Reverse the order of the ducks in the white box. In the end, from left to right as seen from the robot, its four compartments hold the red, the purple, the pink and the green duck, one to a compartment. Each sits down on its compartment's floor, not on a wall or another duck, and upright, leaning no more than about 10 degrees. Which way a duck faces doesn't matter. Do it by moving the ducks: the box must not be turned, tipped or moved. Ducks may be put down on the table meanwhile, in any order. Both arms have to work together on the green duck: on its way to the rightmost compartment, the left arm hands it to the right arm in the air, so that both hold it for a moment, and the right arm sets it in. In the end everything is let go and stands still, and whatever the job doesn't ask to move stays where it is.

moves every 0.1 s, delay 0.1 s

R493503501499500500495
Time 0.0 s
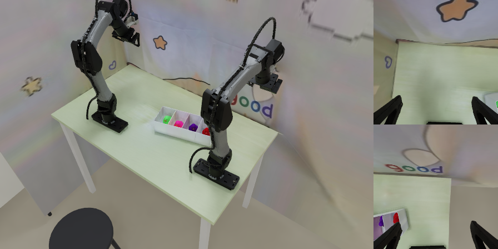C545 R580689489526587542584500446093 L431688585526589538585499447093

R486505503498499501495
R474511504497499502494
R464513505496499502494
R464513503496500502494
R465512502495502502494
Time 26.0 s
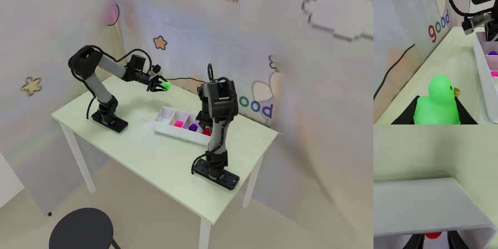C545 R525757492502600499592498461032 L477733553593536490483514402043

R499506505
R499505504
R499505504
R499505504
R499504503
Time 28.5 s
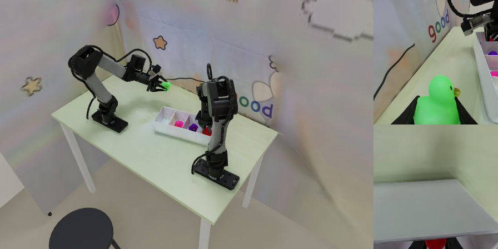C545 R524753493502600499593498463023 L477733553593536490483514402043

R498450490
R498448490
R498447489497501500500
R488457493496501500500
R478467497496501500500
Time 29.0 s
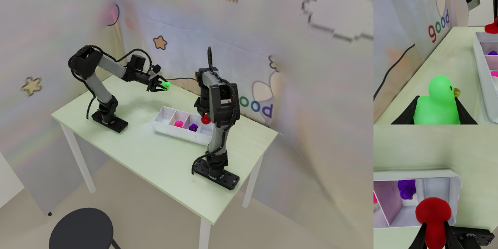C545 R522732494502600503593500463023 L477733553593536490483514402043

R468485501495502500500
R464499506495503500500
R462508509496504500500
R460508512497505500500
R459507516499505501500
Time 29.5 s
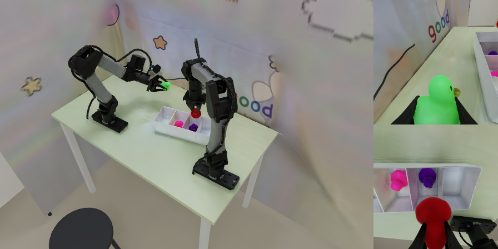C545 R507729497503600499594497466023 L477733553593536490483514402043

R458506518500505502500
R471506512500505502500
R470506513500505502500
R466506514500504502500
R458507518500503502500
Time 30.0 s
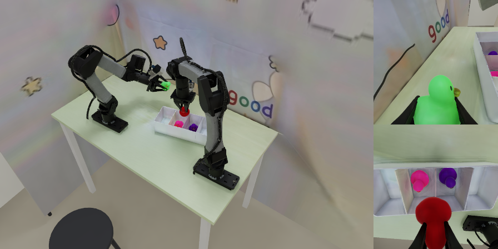C545 R494730503503600500593497464023 L477733553593536490483514402043

R468507512499503502500
R474507509499504502500
R477505508499504502500
R475505509499503502500
R476507507498502501500
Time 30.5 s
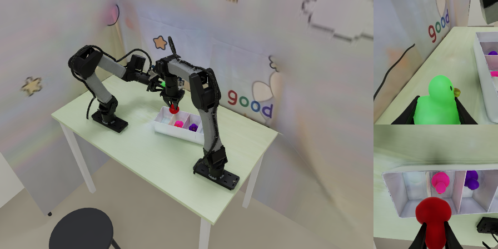C545 R482731508502600501593499463023 L477733553593536490483514402043

R482507504497502501500
R487506502497502501500
R489505502497502501500
R490505501498502501500
R489506502
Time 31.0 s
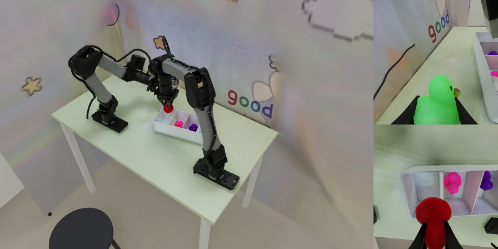C545 R477732510501600501593499463023 L477733553593536490483514402043

R489506501
R488506502
R491506501
R495505500497501500500
R498505499497501500500
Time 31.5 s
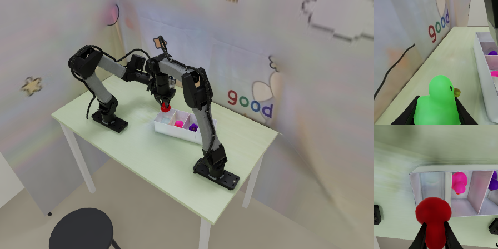C545 R474733511501600501593499463023 L477733553593536490483514402043

R498505499
R498505498
R498505499
R498505499
R499503500
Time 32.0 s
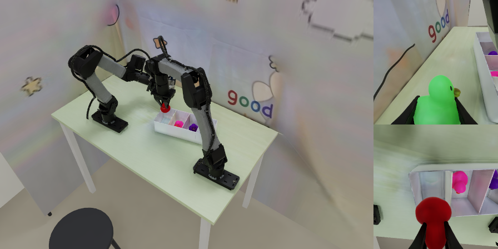C545 R474734511502600499593498462023 L477733553593536490483514402043

hold
hold
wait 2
R500511500
R500521499
R500536498500498500500
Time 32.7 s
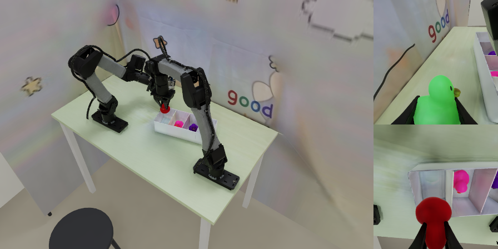C545 R474736510502600497593497462023 L477733553593536490483514402043

R499540499
R496531502503498502500
R494527505504498503500
R494524506504498503500
R495525504503498502500
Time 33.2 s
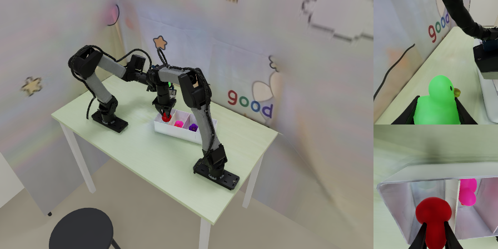C545 R475748509503600496592496462023 L477733553593536490483514402043

R496519503502498502500
R497517502502498501500
R497515501
R498515501
R499516500
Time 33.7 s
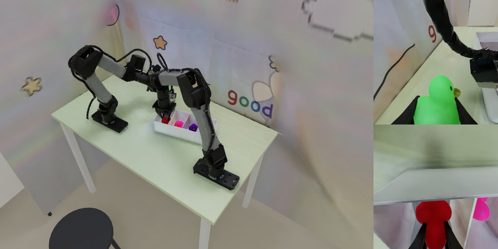C545 R474753510501600498593498462023 L477733553593536490483514402043

R499516500
R499515499
R499514500
R499511499
R499508499
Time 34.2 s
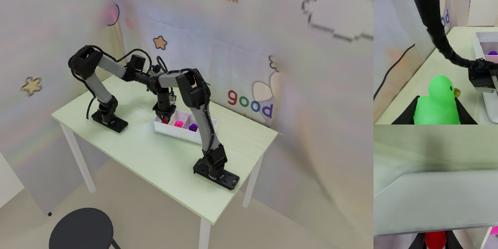C545 R474757510501600498593498462023 L477733553593536490483514402043

R500506499
R500505499
R500505498
R500505498
R500504498500498500514
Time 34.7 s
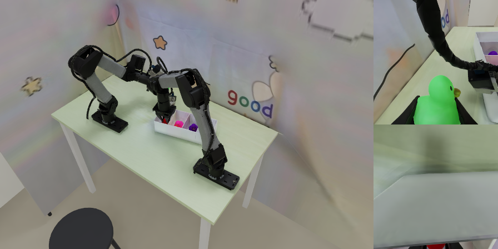C545 R474758510501600498593498462023 L477733553593536490483514402043

R500503499500498500508
hold
hold
hold
hold
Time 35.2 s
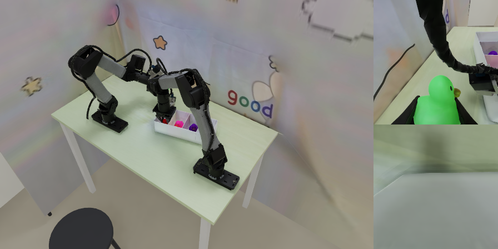C545 R474759509501600498593498464031 L477733553593536490483514402043

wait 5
R500494500
R500490500
R500476501
R500463501
R499450502
R501442500
R504441504501499504506
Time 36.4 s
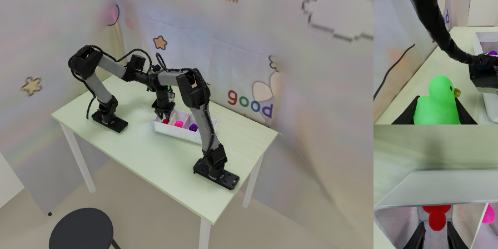C545 R472750511501600498593498464031 L477733553593536490483514402043

R508443508502498507506
R511452518503496513509
R513459528504494518506
R511464536505492522500
R507466539506490525500
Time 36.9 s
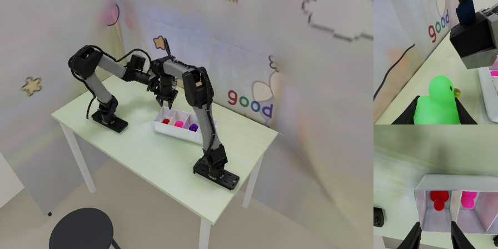C545 R477737520489599500594511467042 L477733553593536490483514402043

R498470528507491521500
R495473529507490522500
R496476532507490523500
R494478528507491519500
R498480532507492520500
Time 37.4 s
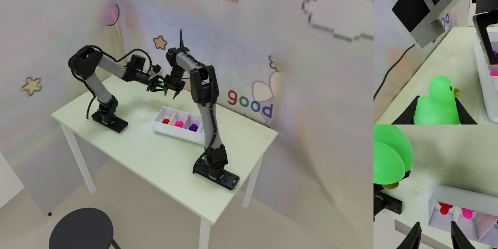C545 R480729531466594505591534476042 L477733553593536490483514402043

R498481530506492520500
R496481529506492519500
R496481525506492518500
R497481520505493516500
R496482516504494515500
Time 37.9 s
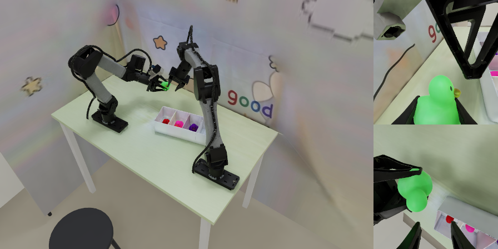C545 R481726542450586507585551484042 L477733553593536490483514402043

R497484513503495513500
R497486510502496511500
R497487508502496510500
R497487508502497509500
R498486508502497509500
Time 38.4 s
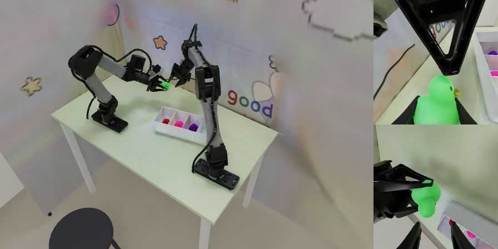C545 R481724546442581507580558489042 L477733553593536490483514402043

R499486509502497509500
R500487507502498508500
R499489504502498507500
R498490501501499506500
R498491501501499505500
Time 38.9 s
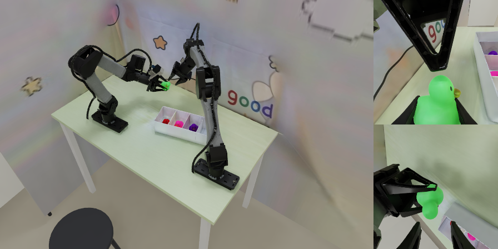C545 R482722548438578507578562491042 L477733553593536490483514402043

R498491501501499504500
R499491502501499504500
R499492502501499504500
R499495502
hold
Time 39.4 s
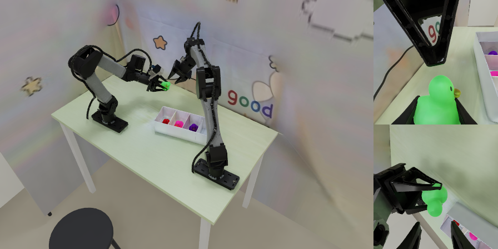C545 R481720548435576507576565492042 L477733553593536490483514402042

hold
hold
hold
R495506500502501500500
R491511501502502501500
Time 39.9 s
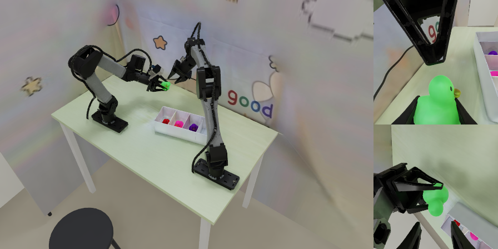C545 R481721549435575507575566492042 L477733553593536490483514402042

R491512501502502501500
R489501504505502502500
R488494505507502502500 L501498500
R487496503506501501500 L501497500
R488497502505501500500 L501497500
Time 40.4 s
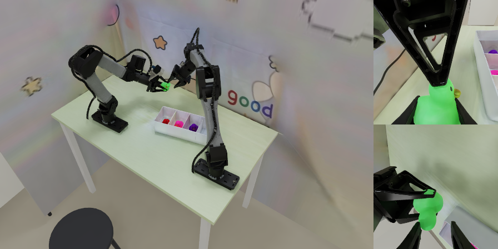C545 R478728549433574507574567490042 L476733553592537490484514402042

R490498501504501500500 L501497500
R492499501504502499500
R493498502504502499500
R496496502503502499500
R498493501503502498500
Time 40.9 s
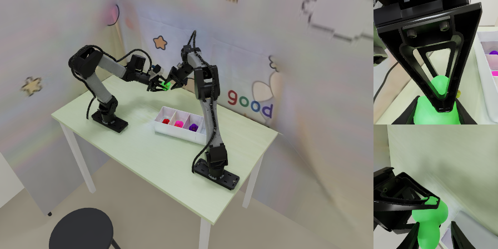C545 R476730549433574507573568491042 L477733553593536490484515403042

R499493501503502498500
R499493501503502498500
R499493501504501498500
R500493501504501498500
R500493500503501499500
